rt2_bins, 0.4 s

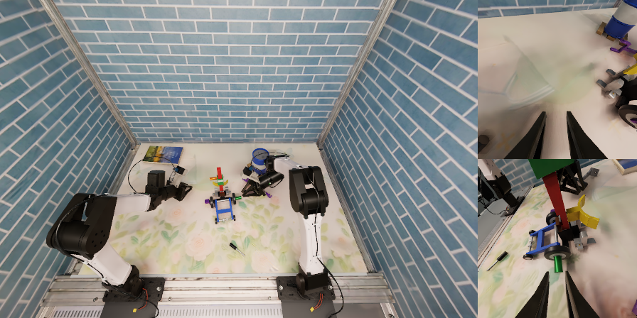R 359 -95 58, -26 84 -48, 94 11 -32, 23. L 404 180 39, 60 -50 -62, -53 -84 16, 29. Camera -53 -58 801, 64 -1 -77, -1 -100 1

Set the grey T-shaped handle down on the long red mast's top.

0 128 128 128 128 127 128 193 134 162 128 141 136 183 170
